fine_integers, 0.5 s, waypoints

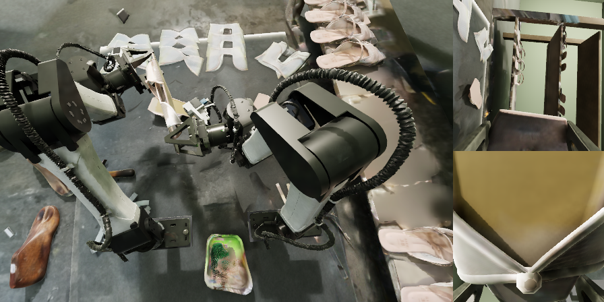R 222 105 299, -16 99 -3, 7 -2 -100, 93. L 489 172 292, 50 -86 2, 6 5 100, 76. Camera 59 -1 745, 29 -6 -95, -7 -100 4
22248,10547,29879,-15946,-1794,743,9310,48888,17194,29243,14936,4655,3537,7608

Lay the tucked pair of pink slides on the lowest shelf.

22824,10770,29237,-16008,-1424,538,5142,48982,17236,29318,14939,4632,3605,5167
